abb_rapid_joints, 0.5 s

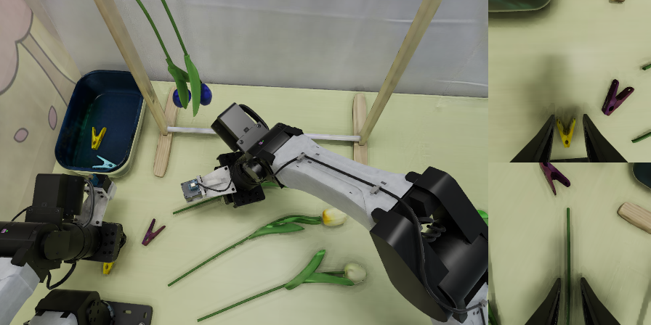R joints 50 126 91 -37 -23 -63, 262 103 21, -12 48 -87, 90 42 11, 29. L joints 3 51 25 -53 3 4, 149 309 30, 20 -3 -98, -3 -100 3, 41. Camera 60 -2 715, 36 9 -93, 10 -99 -6
T_ROB_R: MoveAbsJ [49.6,126.0,91.2,-36.7,-23.2,-63.1], vmax, fine, tool0;
T_ROB_R: g_MoveTo 29.4;
T_ROB_L: MoveAbsJ [2.6,50.9,25.1,-52.9,2.7,3.8], vmax, fine, tool0;
T_ROB_L: g_MoveTo 41.0;

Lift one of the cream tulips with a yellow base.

T_ROB_R: MoveAbsJ [48.9,126.4,89.0,-34.8,-24.0,-63.1], vmax, fine, tool0;
T_ROB_R: g_MoveTo 26.2;
T_ROB_L: MoveAbsJ [2.8,52.1,23.6,-53.7,0.9,3.3], vmax, fine, tool0;
T_ROB_L: g_MoveTo 41.7;
